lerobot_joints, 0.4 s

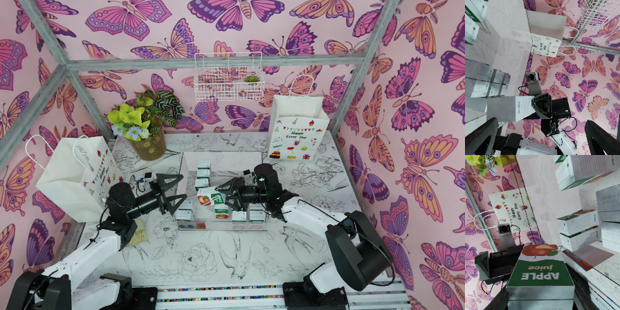R joints 30 84 43 14 -43 84, 282 -8 186, 22 92 -33, -30 -26 -92, 49. L joints -12 64 24 31 47 -92, 287 119 231, 52 -85 -10, 18 -1 98, 92. Camera -133 -40 919, 62 -1 -78, -3 -100 -1
{"right_j1.pos": 29.9, "right_j2.pos": 84.5, "right_j3.pos": 42.9, "right_j4.pos": 14.0, "right_j5.pos": -43.1, "right_j6.pos": 83.6, "right_grip.pos": 53, "left_j1.pos": -11.8, "left_j2.pos": 63.7, "left_j3.pos": 24.2, "left_j4.pos": 31.3, "left_j5.pos": 46.6, "left_j6.pos": -92.2, "left_grip.pos": 99}

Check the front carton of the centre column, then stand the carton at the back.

{"right_j1.pos": 28.0, "right_j2.pos": 86.3, "right_j3.pos": 38.1, "right_j4.pos": 43.0, "right_j5.pos": -51.8, "right_j6.pos": 95.1, "right_grip.pos": 41, "left_j1.pos": -11.6, "left_j2.pos": 64.4, "left_j3.pos": 24.5, "left_j4.pos": 32.9, "left_j5.pos": 47.1, "left_j6.pos": -93.1, "left_grip.pos": 100}
